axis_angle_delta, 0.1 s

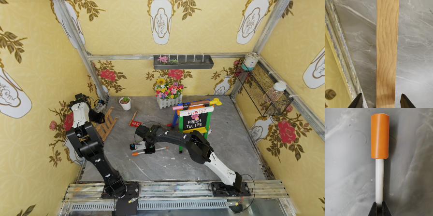R 225 176 27, -5 28 -96, 98 20 0, 7. L 390 485 152, 28 -5 -96, -28 -96 -2, 46. Camera -140 64 889, 65 0 -76, -1 -100 -1

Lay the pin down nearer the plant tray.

right position: 0.1 -0.1 -0.9; rotation: -0.97 0.15 -0.21 0.7; gripper: 0.0
left position: 0.1 -0.3 -1.6; rotation: -0.45 0.86 -0.24 1.6; gripper: 4.7
